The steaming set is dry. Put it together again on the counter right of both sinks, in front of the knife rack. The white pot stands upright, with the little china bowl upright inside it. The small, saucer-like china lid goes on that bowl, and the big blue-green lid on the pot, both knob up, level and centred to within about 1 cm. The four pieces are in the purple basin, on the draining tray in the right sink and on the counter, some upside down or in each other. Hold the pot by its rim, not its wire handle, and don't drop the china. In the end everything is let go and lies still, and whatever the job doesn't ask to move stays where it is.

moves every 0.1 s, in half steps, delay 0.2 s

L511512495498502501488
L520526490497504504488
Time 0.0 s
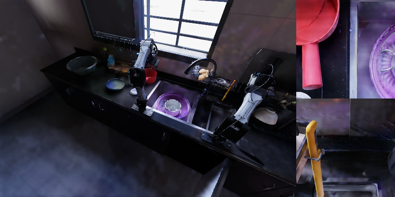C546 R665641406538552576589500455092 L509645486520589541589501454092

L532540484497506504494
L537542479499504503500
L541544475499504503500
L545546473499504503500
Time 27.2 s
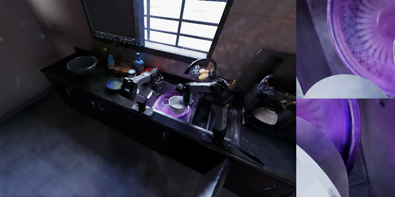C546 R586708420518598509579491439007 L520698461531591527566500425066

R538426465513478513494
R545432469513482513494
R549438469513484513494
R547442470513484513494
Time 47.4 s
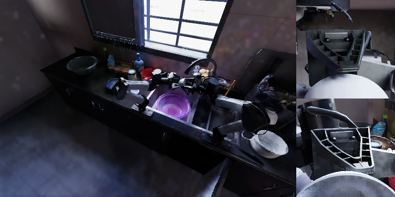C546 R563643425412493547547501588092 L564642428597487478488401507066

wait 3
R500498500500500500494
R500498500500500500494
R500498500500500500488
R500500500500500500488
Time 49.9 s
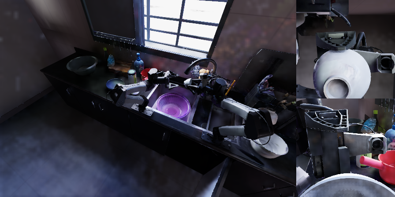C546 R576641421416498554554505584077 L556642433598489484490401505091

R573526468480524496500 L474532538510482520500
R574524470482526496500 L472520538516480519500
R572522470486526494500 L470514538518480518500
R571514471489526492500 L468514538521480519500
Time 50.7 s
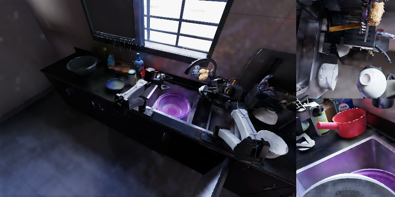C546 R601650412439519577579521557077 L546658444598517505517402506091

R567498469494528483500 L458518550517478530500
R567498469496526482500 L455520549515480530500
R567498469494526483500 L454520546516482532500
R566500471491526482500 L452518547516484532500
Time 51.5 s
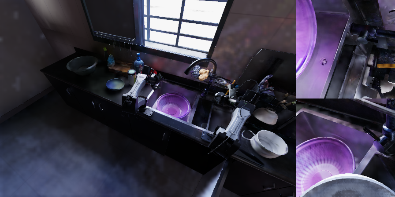C546 R630657400483546587598519509077 L531669456582551526550414512091

R548496480492512484500 L460506531511496526500
R550498479491512487500 L456508529509496527500
R555500470488516490500 L449510528505496529500
R569502463485520492500 L437512531504494534500
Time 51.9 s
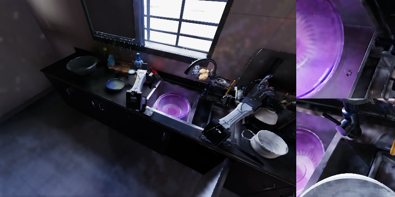C546 R639658396496554584599514495077 L525672459573562529561422513091

R572504460483518493500 L436514532503496537500
R571504458481516494500 L432512530503500537500
R567504455482514496500 L429512529501502538500
R565506452482514496500 L428512527500504536500
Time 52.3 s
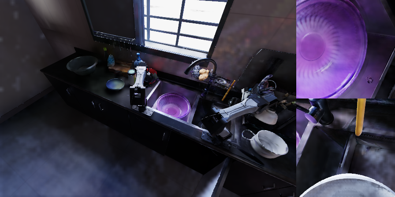C546 R650660389509563577597513479078 L516674463561573529572433517091

R564508450483514497500 L429512524500504536500
R561508447482512500500 L428512522498506537500
R558510446482512504500 L428512521496506536500
R557510445482512504500 L425510520495508534500
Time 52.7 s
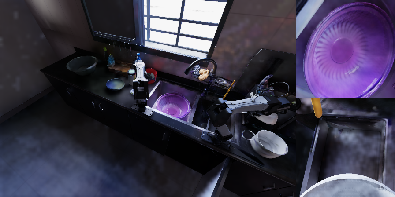C546 R663662379517573566593510465078 L505678466547585525584449519091

R556510443483514506500 L424510518493508535500
R555510441482514509500 L423510516492510533500
R554508442482514509500 L423508516492510533500
R555510441482516509500 L422510514489510532500
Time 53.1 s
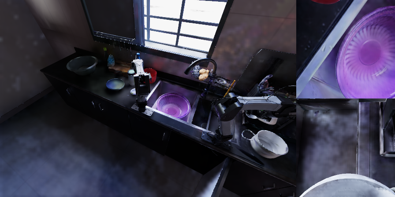C546 R674664369518582555589510456078 L495680469533592520591463517091

R555512439481518512500 L422508514489510532500
R555510439481520512500 L421508513487510531500
R556510438481522512500 L421508513487512531500
R556510438483524511500 L423508512486512530500
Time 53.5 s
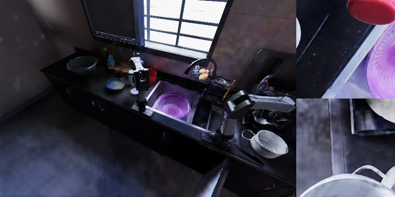C546 R682666360518588545585509449078 L485681472522597514596476514091

R558510437483526511500 L422508510486512530500
R563510437483528511500 L432516507486510525500
R563508439482528509500 L440522505487510522500
R543506456487522506500 L457518504490506516500
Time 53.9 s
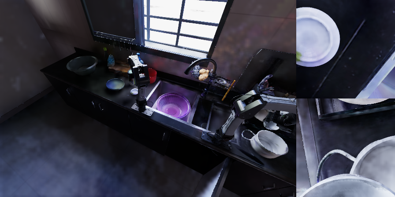C546 R694668349516594531579507439078 L474684474508600506599491508091

R535512462489520505500 L467524501491504513500
R532514466489520505500 L474528497491504509500
R533514468491518504500 L479532493490502507500
R523522475494516505500 L487536487488500504500
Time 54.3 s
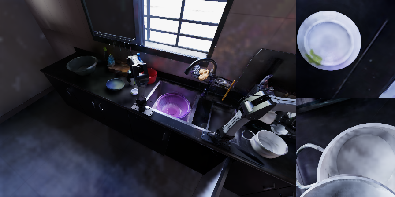C546 R701669343516596522573503432078 L470686476502600504600498503091

R517522480496514504500 L492536484489498501500
R513522485497512504500 L495534485491498500500
R507524487500510504500 L495530485491498500500
R503522492501510506500 L496526487491498500500
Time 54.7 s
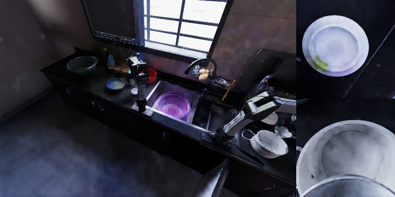C546 R705672339516597516570500429078 L469689476501600503600499502091

R497526495504508507500 L496520487491496500500
R496530497504506507500 L496520487491496500500
R495534498504506507500 L496518487491496500500
R491538500504506509500 L496518487491496500500
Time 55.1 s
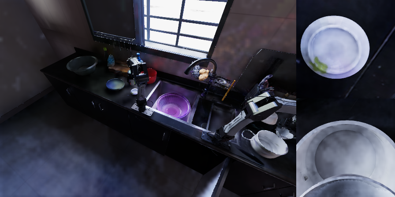C546 R707673338518597514569498428078 L469690476500600503600500502091

R489534501504506509500 L496518487493496499500
R489528501504506509500 L496518487493496499500
R487524502504504509500 L496518487493496499500
R487522502504504509500 L496518487493496499500
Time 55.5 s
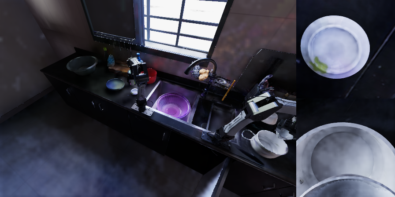C546 R707675338518597514569498428078 L469690476500600503600500502091

R487522502504504509500 L496516487493496499500
R487522502504504509500 L495512489493496499500
R487522502506504508500 L496510491494498501500
R487522502506504508500 L496510491494498501500
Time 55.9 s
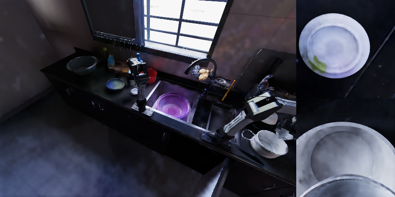C546 R707675338518597514569497428078 L469691475501600502600499502091

R490518503505504506500 L496510491494498501500
R493516504504504504500 L496510493496498500500
R493514504504504504500 L496510493495498498500
R493512504504504504500 L496510493
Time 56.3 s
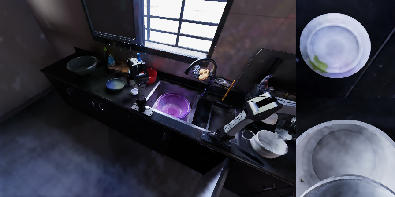C546 R706676338516598514569499428078 L469691475500600501600500502091

R493512504504504504500 L496508493
R493512504504504504500 L499506494
R493512504504504504500 L499506494
R493512504504504504500 L499506494
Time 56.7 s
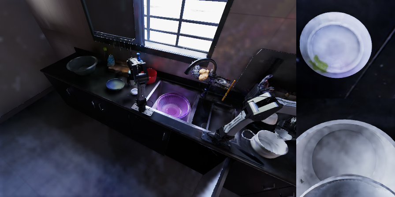C546 R706676338516598514569499427078 L469692475501600501600499502091

R493512504504504504500 L499506494
R495510503504502504500 L499506494
R498504501 L497506495
L497506495
L498502496
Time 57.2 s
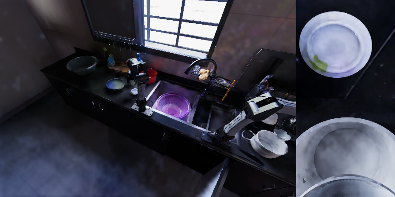C546 R706677338515598514568500427078 L469692474501600500600499502091

L501502497
hold
hold
hold
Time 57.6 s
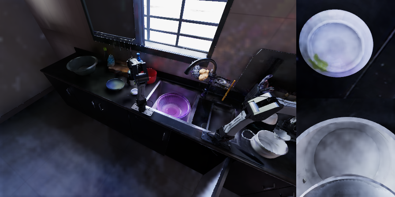C546 R706678338515598515568501427078 L469692474501600500600499502091

hold
hold
hold
hold
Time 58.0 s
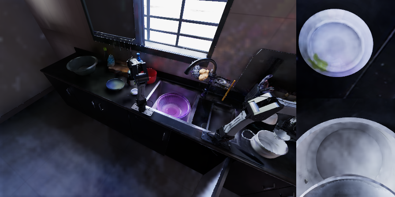C546 R705678338514598516568502426078 L469692474501600499600499502091

R502512499501500497500 L496510493501498502500
R502526499 L493520486502496504500
R499548498 L487534479
R491562500 L486538476504498504500
R491574500 L486544476
R491582500 L487548475
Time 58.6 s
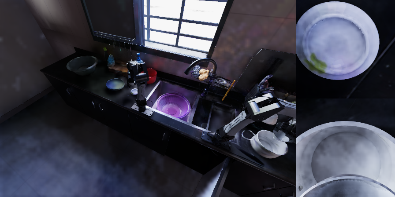C546 R707684338516597516567501426078 L468699471501600498600499505091

R489558501 L490530485
R487558502 L493528486
R492564502 L492534493504502503500
R490574503 L494540492
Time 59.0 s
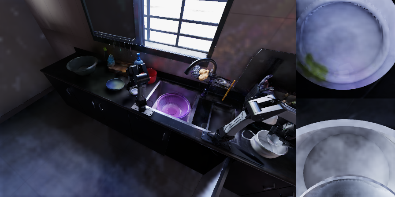C546 R706694338516597516567501426078 L467707467501600498600499505091

R486576503501498506500 L496540496
R487564502501498506500 L497534504
R487552502 L501528506
R490538503 L496514520
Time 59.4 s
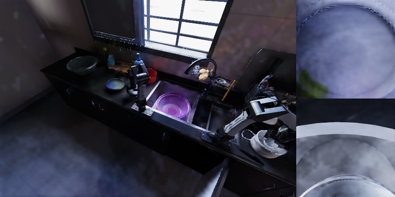C546 R706704338516597516567501426078 L466713466500600499600500505091

R490528503 L496504527504502503500
R490522503 L494496532506502504500
R492516502 L493488535507502505500
R492512502 L494486537506502504500
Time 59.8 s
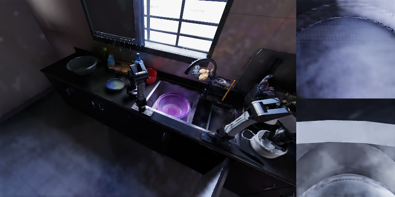C546 R706709338515597516567502426078 L466717467501600498600499505091

R493508499498498501500 L492484542506500504500
R494508501 L492484538509500504500
R494508501 L494484532509500504500
R493508499 L496488522506500504500
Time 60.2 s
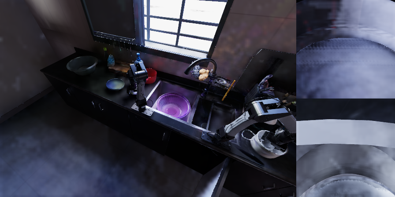C546 R706710338515598516567502426078 L466718469501600497600499504091

R493508499 L497492517505500502500
R494508501 L498494514
R494508501 L497496513
R493508499 L499496512
R493508499 L499494512
R494508501 L500494509
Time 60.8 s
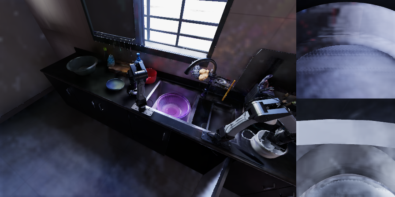C546 R706710338515598516567502426078 L465718469500600498600500504091

R494508501 L498494510
R493508499 L498494510
R493508499 L498494510
R494508501 L498494510
R494508501 L500494509
R493508499 L500494509
R493508499 L500496509
R494508501 L500496509
R494508501 L500496509
R494508501 L499496507
R494508501 L499496507
R493508499 L501496506
R493506499 L499496507
